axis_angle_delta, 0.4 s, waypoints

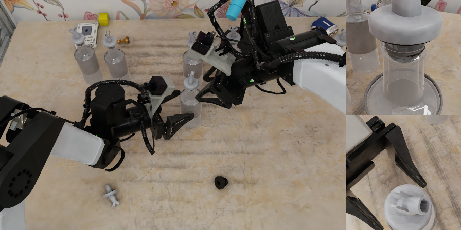R 401 -33 152, 18 71 -68, 95 -31 -7, 55. L 401 17 84, 45 -88 -18, -89 -46 1, 70. Camera -8 0 705, 52 5 -85, 3 -100 -4

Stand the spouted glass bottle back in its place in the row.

right position: -0.7 -2.2 5.5; rotation: 0.56 -0.80 0.23 4.8; gripper: 5.6
left position: 0.9 -1.4 0.5; rotation: -0.43 -0.90 0.06 1.0; gripper: 7.0
